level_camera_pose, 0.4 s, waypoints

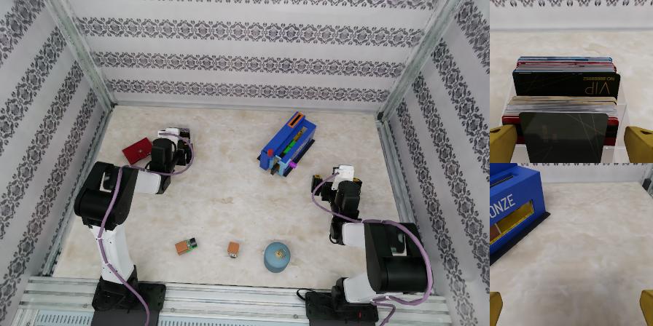R 302 865 485, 11 40 91, 99 -3 -11, 93. L -241 886 634, 5 45 89, 100 0 -6, 73. Camera 954, 1 85 53, 100 -1 0
R576716371511540591599497489093 L440722409505545589600500494073

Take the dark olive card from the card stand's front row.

L440719410507540591600499493072
